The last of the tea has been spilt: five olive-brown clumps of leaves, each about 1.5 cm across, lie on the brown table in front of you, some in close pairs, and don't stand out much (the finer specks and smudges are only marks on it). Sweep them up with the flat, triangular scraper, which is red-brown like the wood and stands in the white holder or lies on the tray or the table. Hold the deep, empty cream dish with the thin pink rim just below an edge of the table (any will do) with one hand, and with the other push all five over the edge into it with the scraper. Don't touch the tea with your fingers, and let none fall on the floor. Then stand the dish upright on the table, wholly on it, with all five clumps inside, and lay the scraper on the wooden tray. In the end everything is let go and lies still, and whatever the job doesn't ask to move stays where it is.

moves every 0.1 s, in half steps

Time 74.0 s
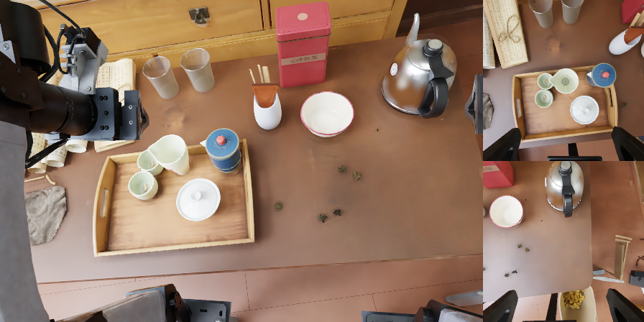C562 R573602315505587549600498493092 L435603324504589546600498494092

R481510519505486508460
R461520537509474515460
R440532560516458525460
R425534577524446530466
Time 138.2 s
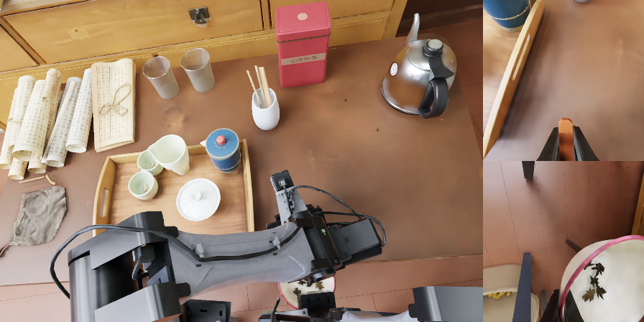C562 R506698260482594529495470595006 L499664304484576563595496530014

L437392540492476503490
L413386534490462503490
L386392520486452503490
L367402511482444503490
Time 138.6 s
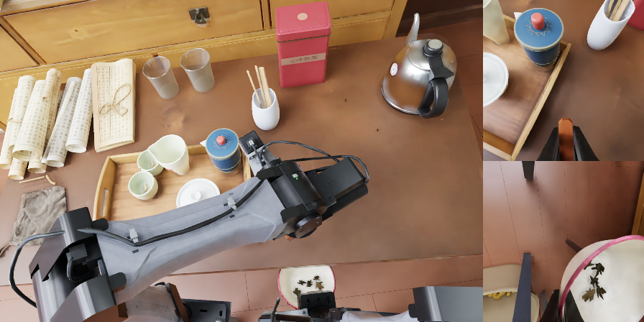C562 R506698260482594529495470595006 L491648313476576560588492546014

L344428497480438501490
L334448489478434499490
L329474478478434495490
L333486475480436493490
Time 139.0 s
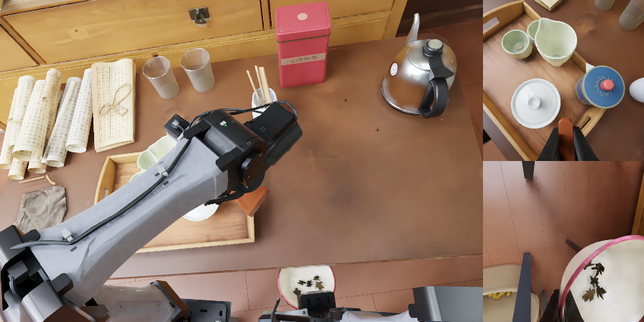C562 R506698260482594529495470595006 L465638318458580543565493576014

L342498471481440491490
L344510467481442491490
L356528458479452491490
L371538453479460491490
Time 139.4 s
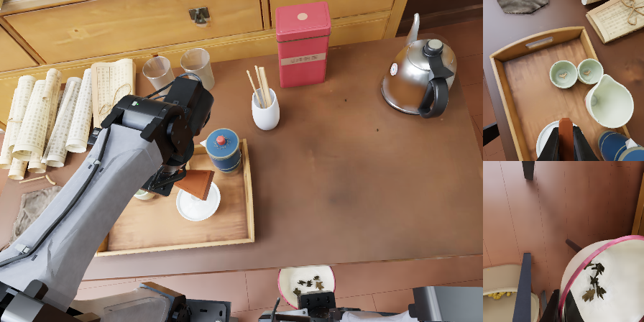C562 R506698260482594529495470595006 L436637317449583522529493596014

L391550451483472489490
L407558456491480487490
L421566457495488488490
L428568461499492490490
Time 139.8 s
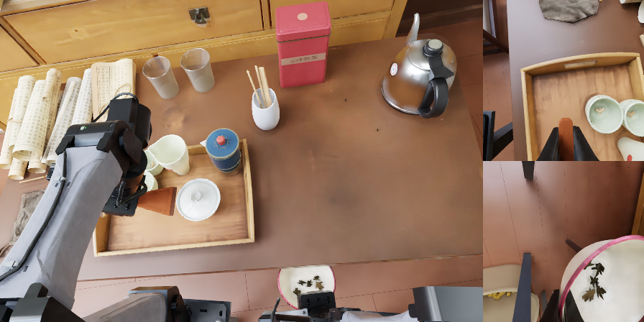C562 R506698260482594529495470595006 L414647305448586502505501600014

L440562472501496490490
L445558478503498492490
L470536496505506492490
L491520509504510494490
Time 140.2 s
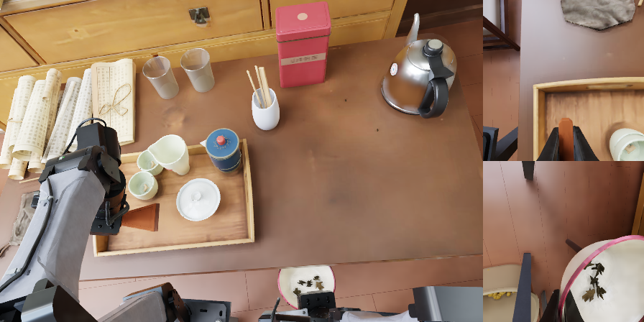C562 R506698260482594529495470595006 L405654299450587496496503600014

L507506518506514494490
L509506515504510494490
L511506509504510494490
L512506507502508494490
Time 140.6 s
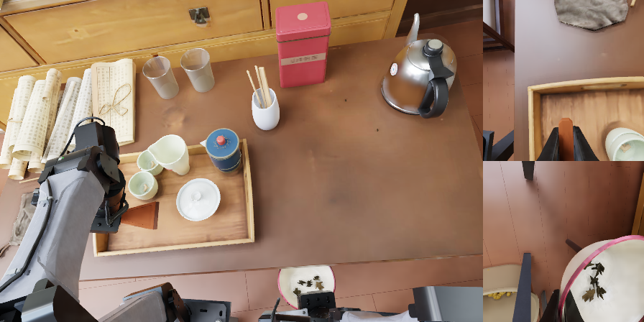C562 R506698260482594529495470595006 L404654301450587499499501600014

L510506507502508496490
L510506505502508496490
L510506505502508496490
L512506505502508494490
L512506503500508494490
L512506503500508494490
L510506505502508496490
L510506505502506496490
L510506505502506496490
L510506505502506496490
L510506505502506496490
L510506505502506496490
L510506505502506496490
L510506505502506496490
L510506503500506496490
L508504503500506496490
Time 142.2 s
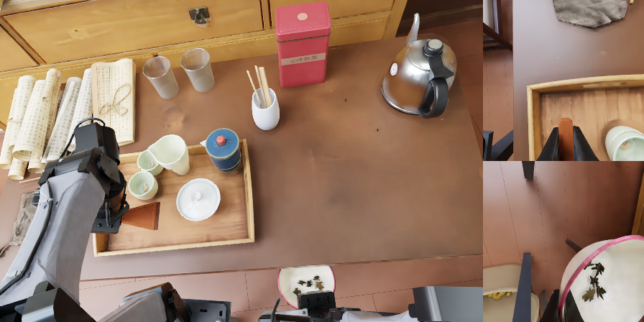C562 R506698260482594529495470595006 L405655301451587499500501600014

L506502502
L506502500
L504502500
L504502500
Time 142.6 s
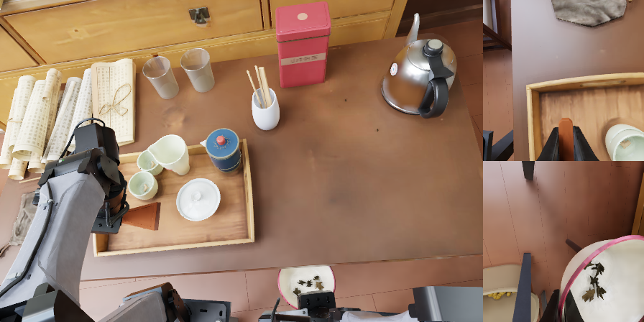C562 R506698260482594529495470595006 L405655301451587500501501600014

L504502500
L504502500
R507500480504500496495
R515498461508502495495 L504502500
R516500441508502495495
R524502439508508495495
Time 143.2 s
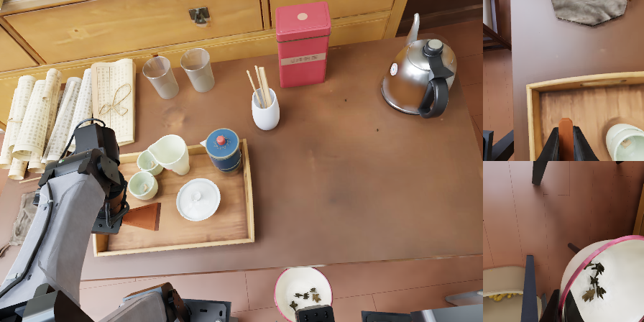C562 R504697253479594528491469595006 L405655301452587500501501600014

R525496458508512495495 L504530500498502496490
R526492474508516495495 L506560500496502494490
R526468498510516495495 L506584500497502492490
R527448510510512495495 L502590504497502492490
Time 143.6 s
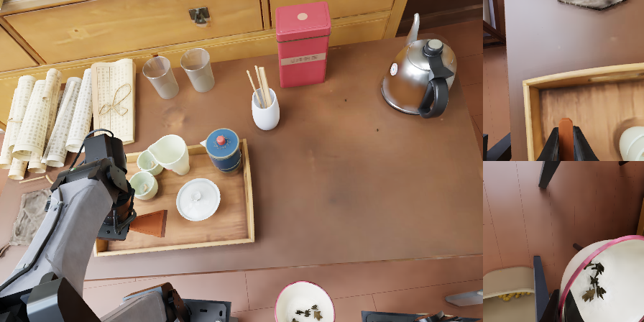C562 R504694244478593528494470595006 L407664299454589498503503600014

R527424516510510495495 L499578510
R527414518511506491495 L497562516
R535424518511504487495 L493546516
R543428521513502483495 L493536514
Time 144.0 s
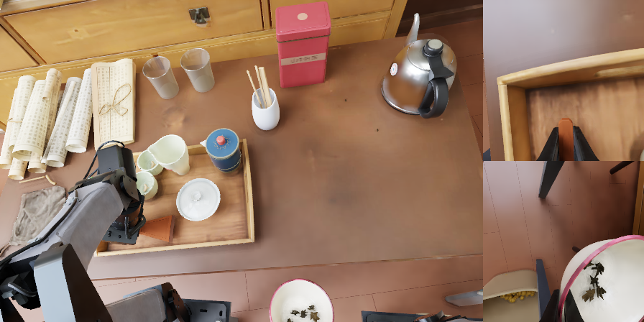C562 R502680244474593527498471596006 L407673300456590500504503600014

R547426523513502481495 L493532508
R543430521513502481495 L496528506
R539424523511502483495 L494518502500496500490
R540422525509500483495 L492506503502496500490
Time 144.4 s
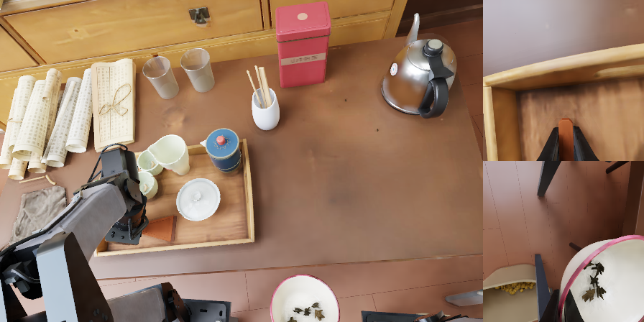C562 R503668244476593528497471596006 L407676301455589501505501600014

R540430527507500482495 L492500503
R535448550505502486495 L492502499
R531466574505502488495 L492502499
R529480574503500490495 L494502500
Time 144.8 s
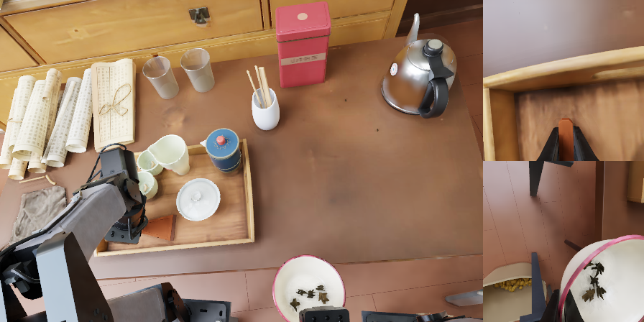C562 R505659251477593530502470595006 L407676301455589501504501600014

R525490570503496490495 L494502500
R521500568501492490495 L494502500
R523506574501492488495 L494502500
R519508575499490490495 L494502500
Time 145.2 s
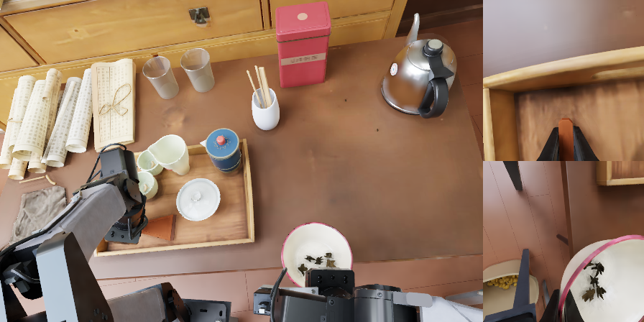C562 R509657265482593533507468594006 L407676301455589501504500600014

R509510573499488492495 L494502500
R501510572498488496495 L496502500
R497516574496486498495
R495518576496488500495
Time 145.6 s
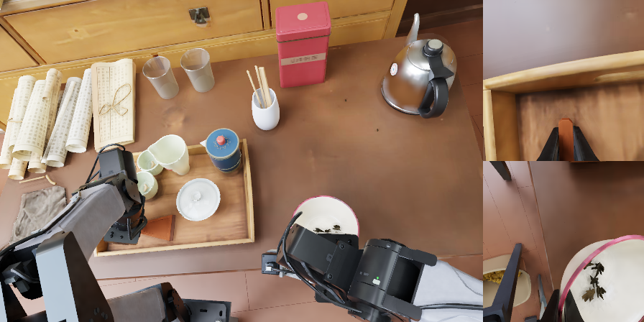C562 R513658279488594533508468594006 L406676301455589501503501600014

R489516569496488502495
R482528555498486504495
R477536541500486506495
R476540532501488508495
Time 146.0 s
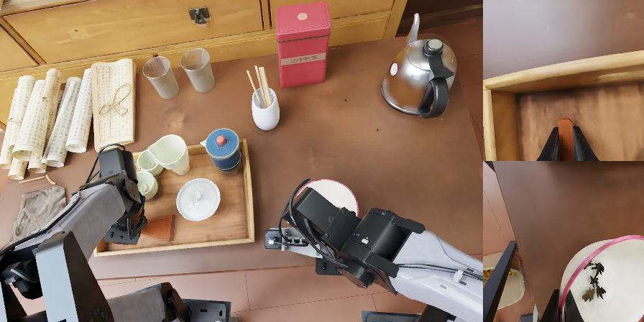C562 R515663289490594532507469595006 L406676301455589501503501600014

R481536519500490506495
R487540507498492506495
R488540501498494506495
R490542497498494504495
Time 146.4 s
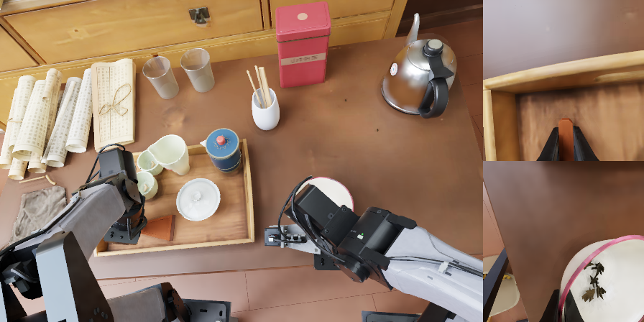C562 R514667291488594532505468595006 L406676301455589501503501600014

R490538495496496504495
R488534497496496504495
R488532497498496504495
R490532497498496506495
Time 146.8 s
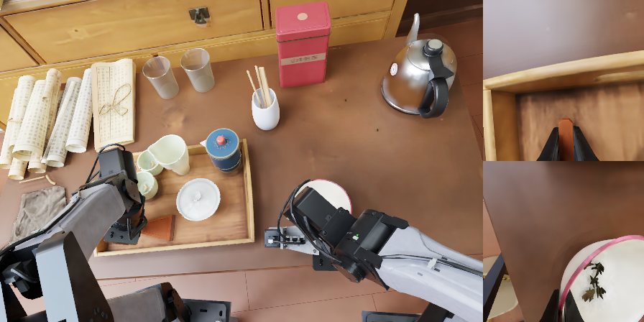C562 R514670292488594532505468595006 L406676301455589501503501600014

R490534495498498506495
R490528495498498506495
R490522497498498506495
R490516495498498506495
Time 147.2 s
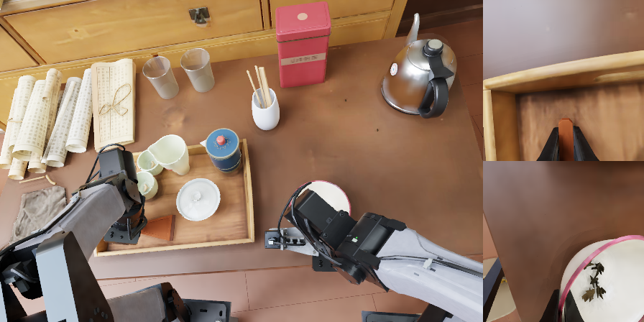C562 R514672292487594533505468594006 L406676301455589501503501600014

R492516493496498504495
R495518492496498504495
R495518492494498504495
R495518492494498502495
R495518492494498502495
R494516494
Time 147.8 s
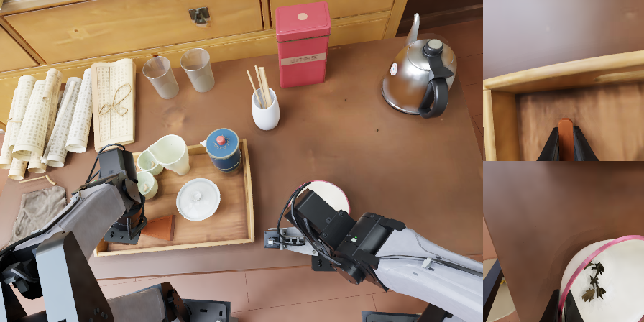C562 R513672292487594533505468594006 L406676301455589501503501600014

R494514494
R494514494
R494514494
R494514494
R494514494
R494514494
R494512494
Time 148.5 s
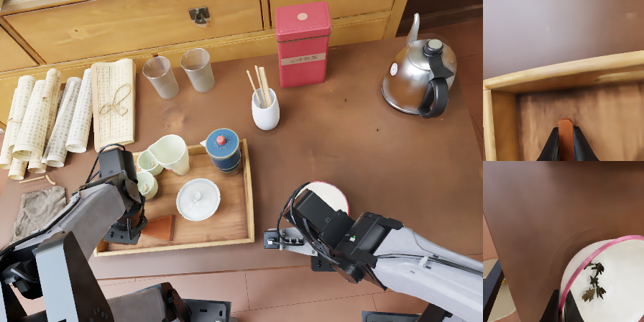C562 R513672292486594532505468595006 L406676301455589501503501600014

R496510496
R500510494
R502508494
R505508492
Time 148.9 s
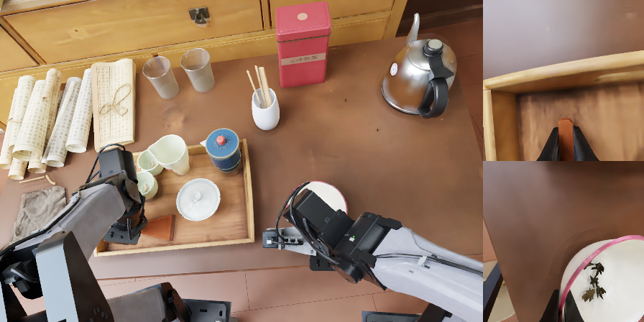C562 R512673292485594532505468595006 L406676301455589501503501600014

R505508492
R505508492
R505508492
R505508492
R505508492
R502504496498500500521 L498498500500500500517
R500500500500500500521 L500496500500500500517
R500500500500500500515 L500496500500500500514
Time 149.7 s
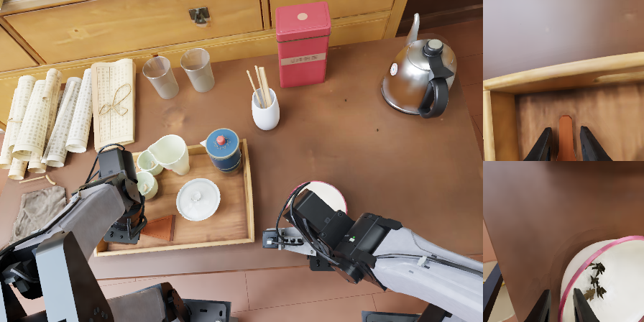C562 R512673292485593532505468595025 L406676301455589501503500600030

hold
R509478491498500498500 L500466500
R515456479 L500436498498498500500
R520436473 L502398498
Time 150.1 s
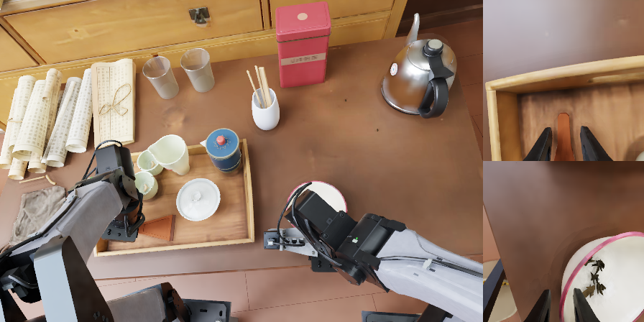C562 R513672292485593532505468595025 L406674301455589501503500600030

R518422471 L503376492
R522410473 L507370480494498500500
R528404470494502494500 L510370471488498497500
R534396470495502492500 L510394471486500497500
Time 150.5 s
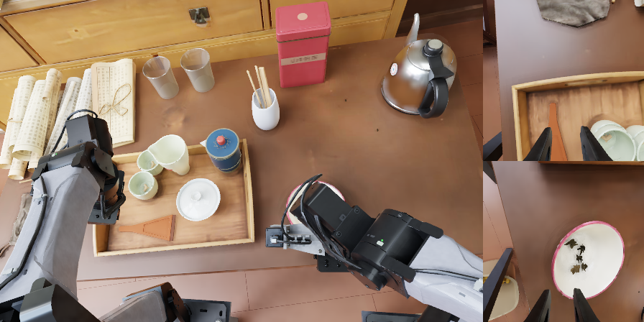C562 R514657290482592534506466594025 L405650306454589506503495600030

R538392470493500491500 L510416473488500497500
R534408476493502491500 L510454469488500497500
R529424484495502492500 L510476471490500497500
R525456484493500491500 L508488474492500497500
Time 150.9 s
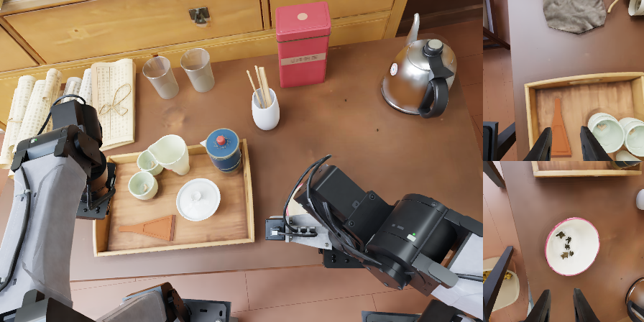C562 R515643290482592535506466594025 L405644304455589503503499600030

R523476486495500492500 L507488482
R519490485494500494500 L505488486
R515490487494500494500 L505488488
R513488489 L505486490
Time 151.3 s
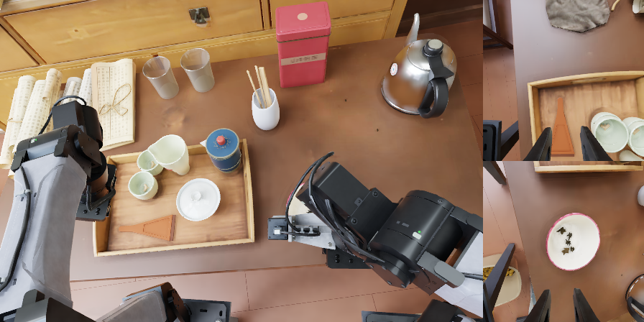C562 R516642289484593533506467594025 L406644304455589501503500600030

R511488491 L505486490
R509486493 L503486490
R509486493 L503486492
R509486493 L505486492
R509488493 L503486492
R509486493 L503486492
R509486493 L503486492
R509486493 L503486492
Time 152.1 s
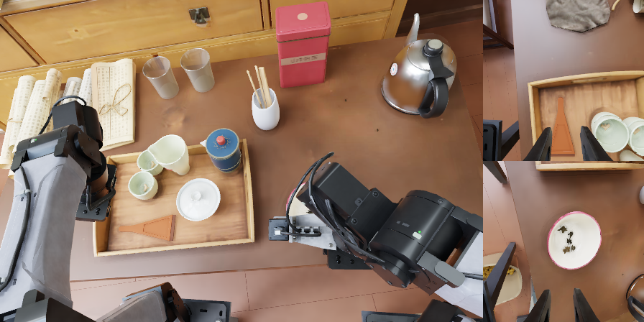C562 R517642288484593533506468594025 L406644304455589501503500600030

R508486495 L503486492
R508486495 L503488492
R506490494 L503492492
R506494494 L502496494
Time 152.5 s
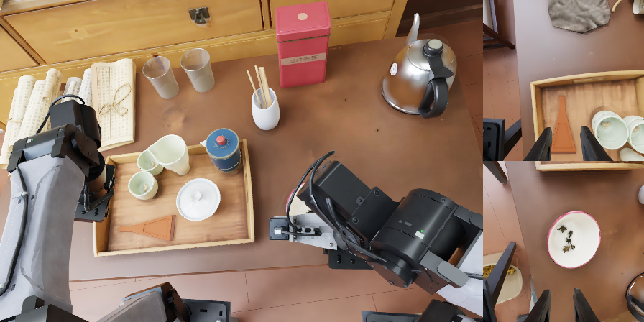C562 R517642288485593533506468594025 L406642303455590501503500600030

R506494494
R506494494
R506494494
R506494494
R506494494
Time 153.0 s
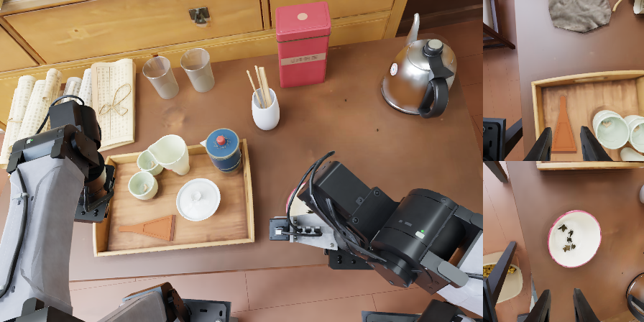C562 R517642288485593532506468595025 L406642302456590501503500600030

R504494496
R502494498
hold
hold
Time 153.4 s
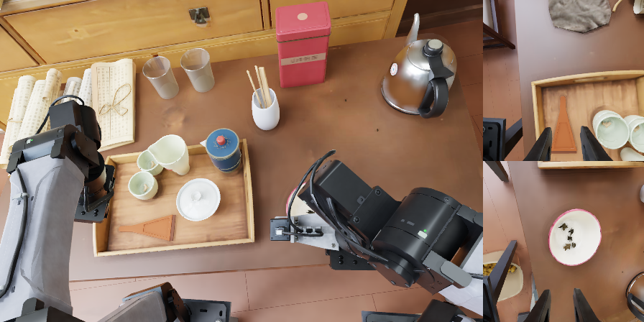C562 R518641288485594532506468595025 L406642302456590501503500600030

hold
hold
hold
hold
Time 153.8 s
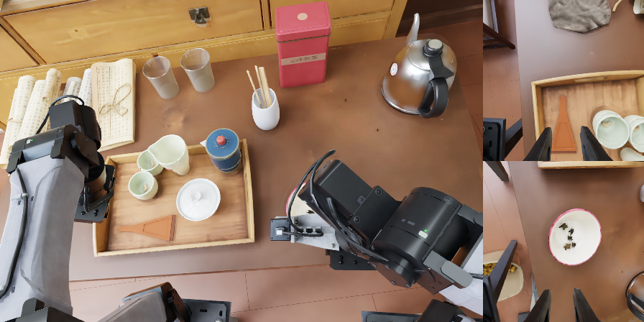C562 R518641288486594532506469595025 L406642302455590501503500600030

hold
hold
hold
hold
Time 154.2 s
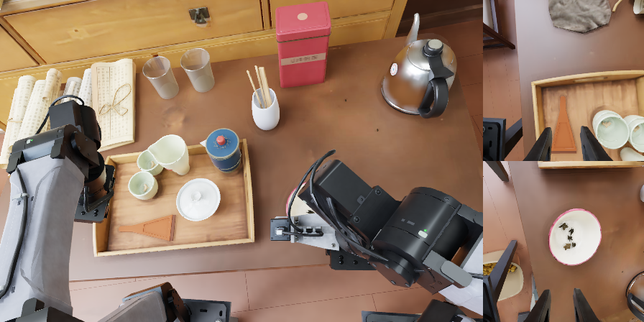C562 R518641288486594532506469595025 L406642302455590501503500600030

hold
hold
hold
hold
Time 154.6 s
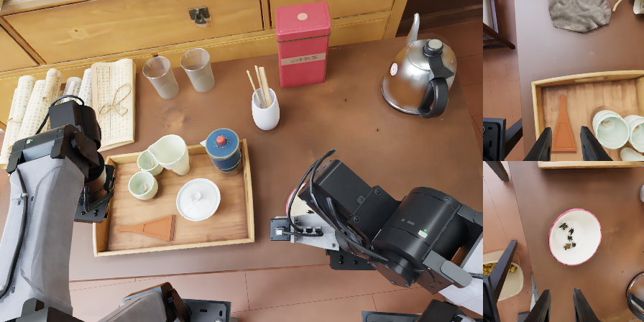C562 R518641288486594532506469595025 L406642302455590501503500600030

done
